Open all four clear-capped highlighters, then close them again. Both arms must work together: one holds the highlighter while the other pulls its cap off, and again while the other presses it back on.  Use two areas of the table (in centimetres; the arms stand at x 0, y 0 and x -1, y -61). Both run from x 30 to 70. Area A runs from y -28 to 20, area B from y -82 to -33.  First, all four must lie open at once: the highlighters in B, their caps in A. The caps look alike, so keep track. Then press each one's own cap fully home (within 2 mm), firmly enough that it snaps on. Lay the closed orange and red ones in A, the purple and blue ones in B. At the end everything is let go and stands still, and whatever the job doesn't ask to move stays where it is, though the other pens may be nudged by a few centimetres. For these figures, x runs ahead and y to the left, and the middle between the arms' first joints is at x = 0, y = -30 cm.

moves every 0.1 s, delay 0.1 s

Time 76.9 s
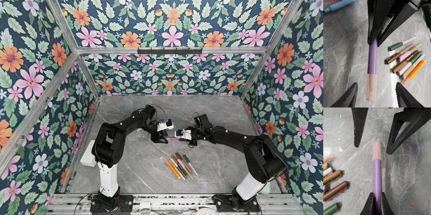C551 R524707357430569519502475597014 L507706356572567483500476403056

R498503495498497501490 L497515497495499503500
R498503494497497501490 L496514497495499503500
R498503494497497501490 L497514497495499503500
R498502494498497502490 L497513497496499503500
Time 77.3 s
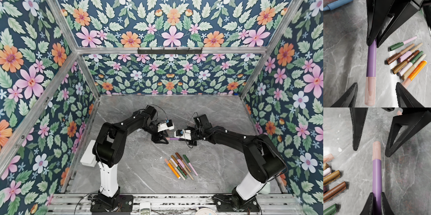C551 R524708358431569519502475597014 L507707356572568483500476403056

R498501494498497502490 L497512497496499503500
R498501494498497502490 L497512497496499503500
R498501494497497502490 L497512497496499503500
R498501494497497501490 L497512497496499503500
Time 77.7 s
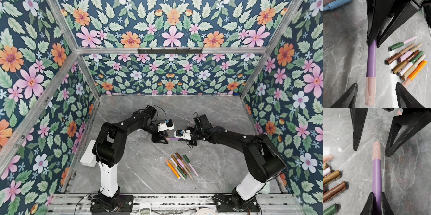C551 R524708358430569520502475597014 L507707356572568483500476403056

R498501493497497501490 L497512497496499503500
R498501494497497501490 L497511497496499502500
R498501494497497501490 L497508497497499502500
R498501494497497501490 L498505498
R498501494497497501490 L499502499
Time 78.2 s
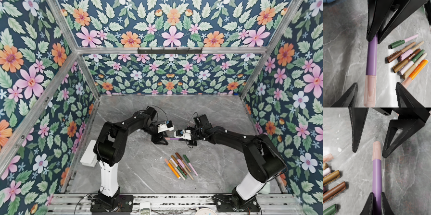C551 R524708358430569520502475597014 L507709355571569482501473404056

R498501494497497501490 L499502499
R498501494497497502490 L499501499
R498499495498498502490
R497497496499498502490
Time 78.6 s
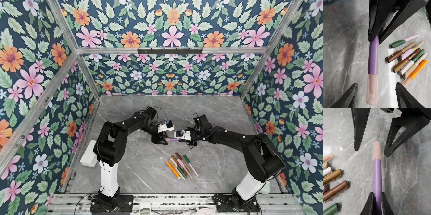C551 R524709357431570518501476597014 L507709355570569482502473404056

R498497497
R498497497
R498497497
R498497497
R498497497
R498497497
R498497498
R499498499
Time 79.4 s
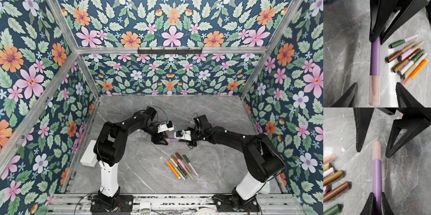C551 R524709356430569517500477597014 L507709355570569482502473404056

R499498499
hold
L500501499499500500460
L500501500499500500460
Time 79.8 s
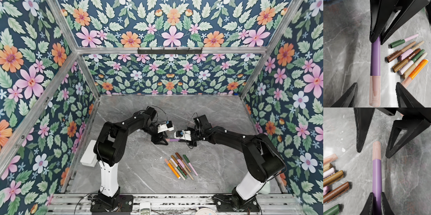C551 R524709356430569516500477597014 L507709355570569482502473404047

L500500500500500500462
R500498501 L500500500500500499483
R500498501 L500499500500500499486
R500498501 L500499500500500499487
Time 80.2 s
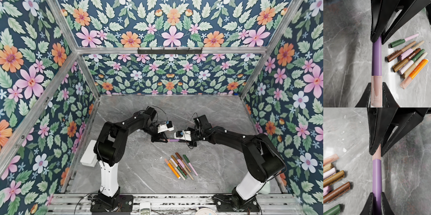C551 R524709356429569516499477597014 L507710355570569482502473404014

R500498501 L500500500500500499487
R505500502500501500490 L495501500499500500490
R510501502500502499490 L491502500499499501490
R515503502499503498490 L487503499499499502490
R520505501499503497490 L482504499498499503490
R525506502499504496490 L477505499499499504490
R530508502498505495490 L471506499498498506490
R536510502498506493490 L466508499498498507490
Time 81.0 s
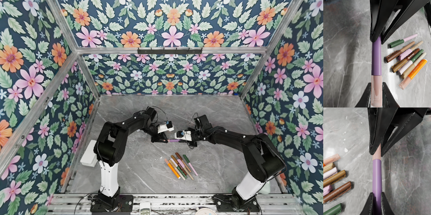C551 R524708355428568514499478598014 L507710354571568481501472404014

R541512502498507491490 L460509499498497508490
R537510502499506491490 L465507497498498507490
R527507499500503492490 L477501496500501505490
R523504500498505495490 L483496503503498502490
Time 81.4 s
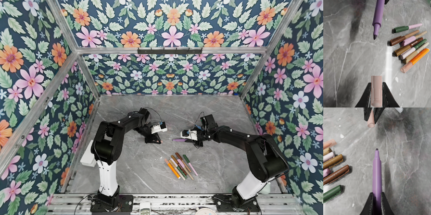C551 R534711357433572517504481598014 L496714355566573481508468406014

R523503504497509497490 L484494510505494500490
R527501511495515499490 L480492519508487499490
R528499514493519501490 L478487529512482498490
R529498517492522503490 L478483536515479497490
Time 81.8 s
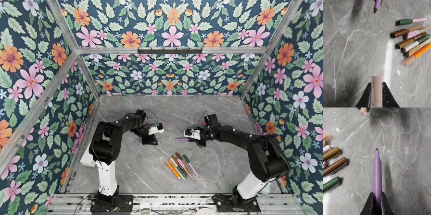C551 R540712359435573519511483598014 L490716355566574484515467407014

R529497519491523504490 L479482541517478497490
R528496520492524506490 L479483542517477497490
R527496521493524507490 L478484543517477498490
R525497522493524507490 L477484545517477499490
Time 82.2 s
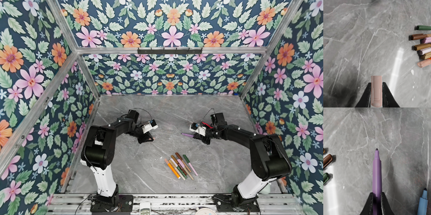C551 R549711365437573527532492594014 L484716362567574505535475410014

R524499521493524508490 L477484547518477500490
R523507520493524508490 L477489547519477501490
R523515520494523507490 L478494545519477502490
R517516514495518505490 L484490538517483502490
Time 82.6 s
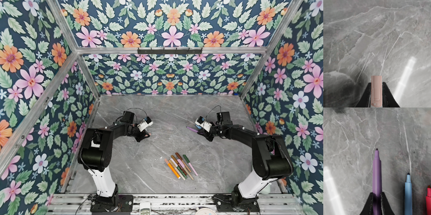C551 R556710371439570538553500585014 L477718370562574525554483417014

R510521509497512502490 L490493533516488502490
R506521507499508500490 L494496528514492502490
R505523507500506498490 L497502522511495502490
R506523506500506497490 L499505518509496502490
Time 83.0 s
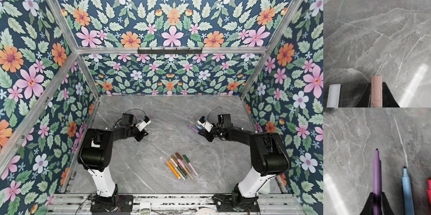C551 R558716373440569541561505579014 L474721375557573538563491423014

R505519505500505497490 L499504516508497502490
R504516505501504497490 L500502514508498501490
R503514504501503497490 L502500514508499501490
R503515503500503497490 L503500513508500501490
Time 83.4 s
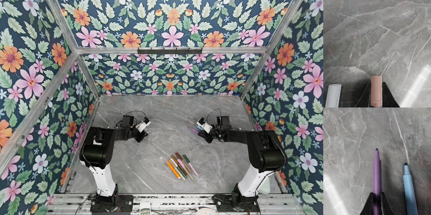C551 R558720374442569542562505578014 L473725376554574540565493424014

R503516502500503497490 L503500512507500501490
R503516501500503497490 L503500511507500501490
R503513501500503497490 L502499510506500501490
R504510501500503497490 L501499508505500501490
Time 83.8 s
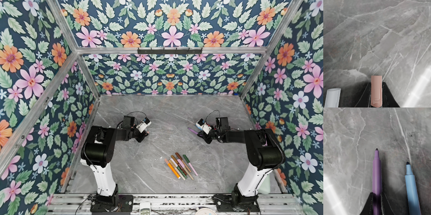C551 R558723374442570542562504578014 L474726378554573542565495424014

R504507502500503498490 L501499507504499501490
R504507501499503498490 L501499506504499501490
R504507501499503498490 L501499506504499501490
R504508500499503498490 L500499506503500500490
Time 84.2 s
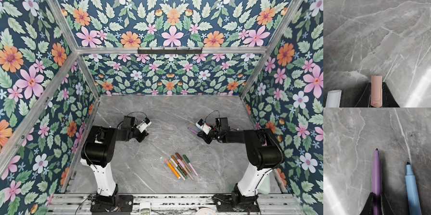C551 R558723374443570543562503578014 L474726378554573543565496424014

R504508500499503498490 L500499506503500500490
R504508500499503498490 L500499506503500500490
R504508500499503498490 L500499506
R504508500499503498490 L500499505
R503506500499503498490 L500499505
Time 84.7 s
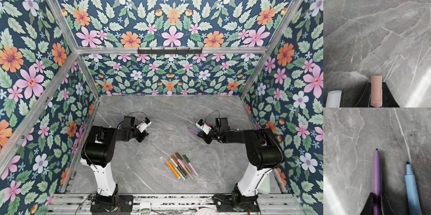C551 R558724374443570543563503578014 L474726378554572543565497424014

R502504501 L500499505
R501501501 L500499505
L500499505
L500499505
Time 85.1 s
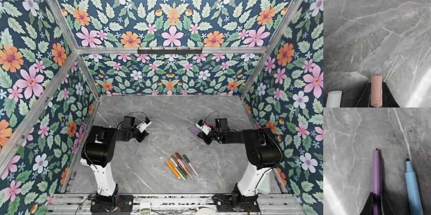C551 R559725374445571544564503577014 L474726378554572543565497424014

L500499504
L500499503
L500499502
L499499502
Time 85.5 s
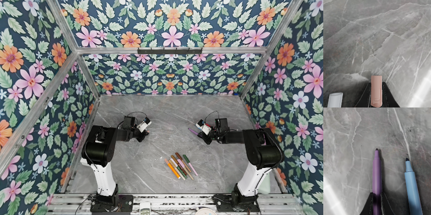C551 R559725374445571544565502576014 L474726379554571544565498424014

L499499502
L499499502
L499499502
L500499502
hold
hold
R500500500500500500529 L499499501501499501528
R500500500500500500529 L499499501501499501528
R500500500500500500523 L499499501500499501523
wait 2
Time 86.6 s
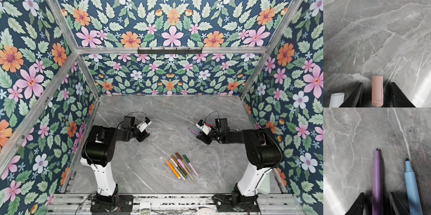C551 R559725374445571544565502576042 L474726380554571545565499424041

hold
R500484502502500500500 L501487502502500500500
R500467504504500501500 L501476504505500500500
R499455502504500501500 L501472503504500500500
R498444501504500501500 L501468503504500499500
R491451492502501501500 L502468503503501499500
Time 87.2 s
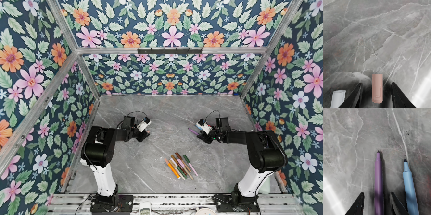C551 R559719373445571545565502576042 L474725379553572545566499425041

R484462481498502500500 L502470504502501499500
R478480468495503500500 L503471505
R478493462494505500500 L503471504502501499500
R488500471494506499500 L503474504
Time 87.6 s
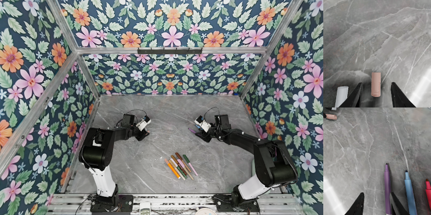C551 R552709368445570545564501577042 L474721378552573543566497425041

R489498475496507499500 L504470504503502498500
R486493477499508500500 L505466504504503498500
R480492469500508500500 L507462503504505497500
R477489469502508501500 L509459503505506496500
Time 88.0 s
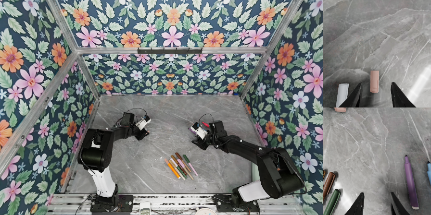C551 R546711356447574542566505575042 L473719378552575541566496425041

R479488474503509501500 L512461499504509495500
R480489476503510502500 L514463496503510494500
R480489476502511502500 L515466494502512493500
R479489475502511502500 L516467493502513493500
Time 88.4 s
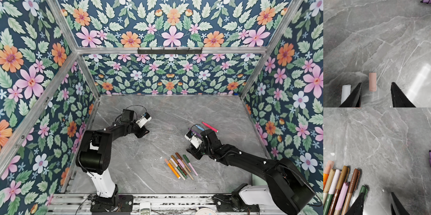C551 R537711344449575542568505573042 L475713377555574538562494422041

R479489476502512502500 L516469492502513493500
R480490475502512502500 L516471492502513493500
R482492475502513501500 L517476491502513493500
R484493475501513501500 L518480491502514494500
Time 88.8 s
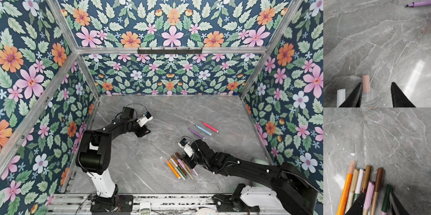C551 R527710332450575544570505571042 L478710375561573531555490417041

R484494475501514501500 L517488492502512495500
R486494479502514502500 L515495494502509496500
R490493489502512502500 L512498496502507497500
R492496496503512502500 L510501497502505497500
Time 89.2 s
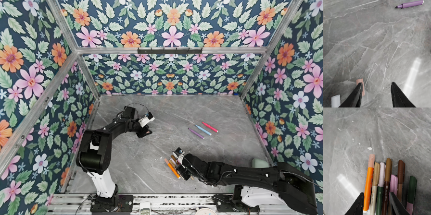C551 R520711320453576545573505568042 L481709373564572527548490413041

R491497499504510502500 L509501498502505498500
R489497499505508502500 L508502498503504498500
R487495500506507503500 L508503498502504498500
R488490504506506505500 L506501498502503498500
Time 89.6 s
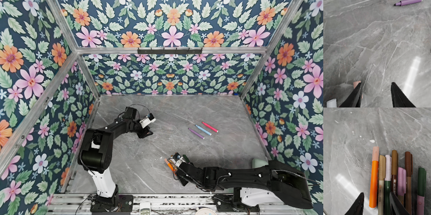C551 R519715315458577547577503564042 L482711373564573525546490412041

R489490507506505505500 L506500500502503498500
R491491509506505505500 L505500500503503498500
R492495508506504504500 L505500499502503498500
R494497507505503503500 L505501498502502499500
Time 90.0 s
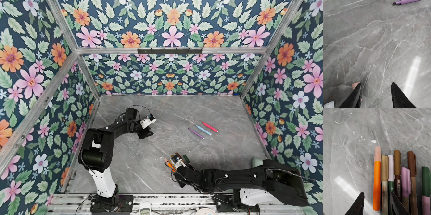C551 R517716315458576550578502562042 L482712373564572525546490412041

R496499507505503503500 L505500499502502499500
R498497507505503503500 L505500499502502499500
R499496506504503502500 L504498500502502499500
R498493506504502502500 L503498500
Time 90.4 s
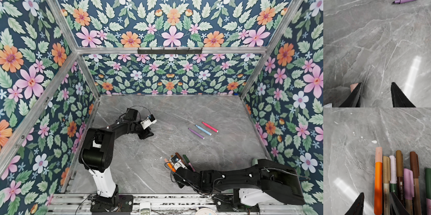C551 R517718315458575551579502562042 L483713373564572525545491411041

R498493506504502502500 L503498500
R498493506504502502500 L503498500
R499494506504502502500 L503498500
R499494506503502501500 L503498500
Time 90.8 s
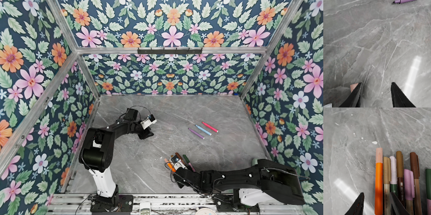C551 R516717315457574552579502562042 L483713373564572525545490411041

R500495506503502501500 L503497500
R500495506503502501500 L502497500
R500494506503502501500 L502498499
R500494506503502501500 L502498500
R500495506503502501500 L502498499
R499494506503502501500 L502498499
R500494506503502501500 L502498499
R500494506503502501500 L502498499
R499494506503502501500 L502498499
R500495506503502501500 L502497500
R500494506503502501500 L502497500
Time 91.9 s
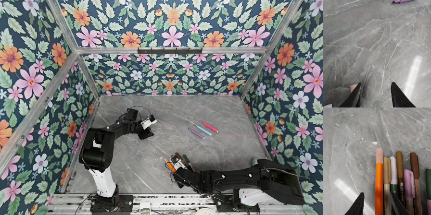C551 R516717315457574552579503562042 L483713373564572525545491411041

R500494506503502501500 L502497500
R500494506503502501500 L502497500
R500494506503502501500 L502497500
R500494506503502501500 L502497500
R499495505503502501500 L502497500
R499495504503502501500 L502497500
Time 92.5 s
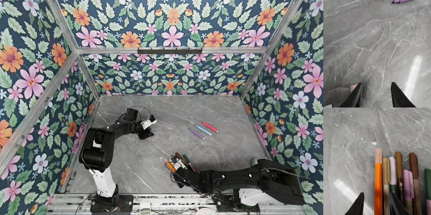C551 R516717315457573553579502561042 L483713373564572525544492411041

R498495503 L501497500
R498496502 L501497500
R498497501 L501497500
R498497501 L501498500
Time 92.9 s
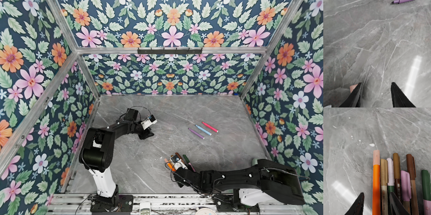C551 R517717316458573555580501560042 L483713372565572525544491411041

R497497501 L501498500
R497502500501499501481 L501498500
R497508499501499501481
R497513499501499501490
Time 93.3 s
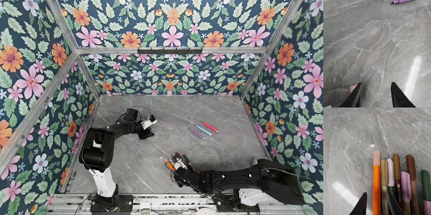C551 R516717316458572555580501560029 L484713372565572525544491410041

R499516499
R497512499
R496508500
R496505500
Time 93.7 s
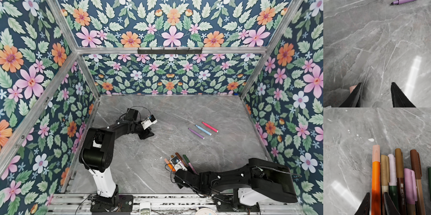C551 R517722316458573555580501560024 L484713372565572525544491410041

R497506500
R498507500
R499510499
R501510497
